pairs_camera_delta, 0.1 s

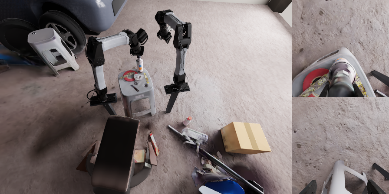R 169 -506 1024, 22 23 95, 71 63 -32, 71. L -59 -352 945, 8 4 100, 99 13 -8, 33. Camera 820, -1 -52 -86

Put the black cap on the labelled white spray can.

R: position x=+0 y=+0 z=+0 rotation rx=+0.0 ry=+0.1 rz=+0.0 grip=+1 | L: position x=+4 y=+5 z=+13 rotation rx=-0.1 ry=+0.4 rz=+0.6 grip=-33
